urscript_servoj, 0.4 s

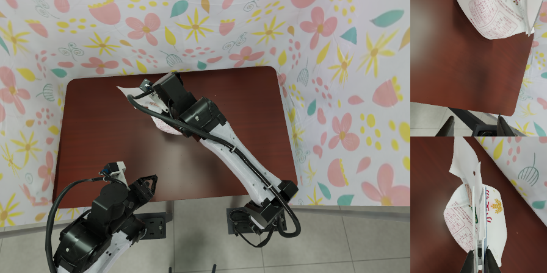R joints 39 105 116 -63 5 -17, 369 54 302, 53 34 -78, 75 -62 24, 10. L joints -33 32 52 -65 1 -63, 150 133 237, 59 -39 -71, 29 -71 64, 39. Camera 74 -37 909, 30 -1 -95, -6 -100 -1
servoj([0.6805, 1.8298, 2.0162, -1.0936, 0.0797, -0.3032]) # right
rq_move(226) # right
servoj([-0.5752, 0.5655, 0.9037, -1.1286, 0.0093, -1.1074]) # left
rq_move(145) # left

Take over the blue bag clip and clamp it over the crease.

servoj([0.6828, 1.8388, 2.0183, -1.0822, 0.0809, -0.2999]) # right
rq_move(255) # right
rq_move(143) # left
